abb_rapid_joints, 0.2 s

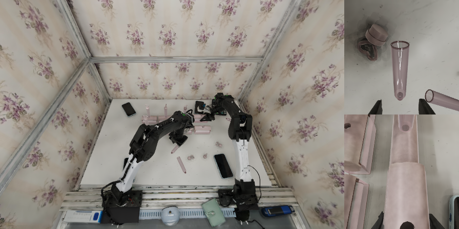R joints 0 150 133 -71 -44 -88, 506 -178 58, 2 70 -71, 100 -1 2, 46. L joints -45 130 110 -76 1 -4, 293 10 60, -8 7 -99, -66 -75 0, 41. Camera -133 56 875, 63 -2 -77, -2 -100 1
T_ROB_R: MoveAbsJ [0.3,149.8,133.2,-70.9,-44.0,-87.9], vmax, fine, tool0;
T_ROB_R: g_MoveTo 45.7;
T_ROB_L: MoveAbsJ [-45.0,130.2,109.9,-75.8,0.8,-3.5], vmax, fine, tool0;
T_ROB_L: g_MoveTo 41.1;

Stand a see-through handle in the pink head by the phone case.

T_ROB_R: MoveAbsJ [-0.1,151.9,133.0,-69.5,-44.1,-87.7], vmax, fine, tool0;
T_ROB_R: g_MoveTo 68.9;
T_ROB_L: g_MoveTo 41.9;
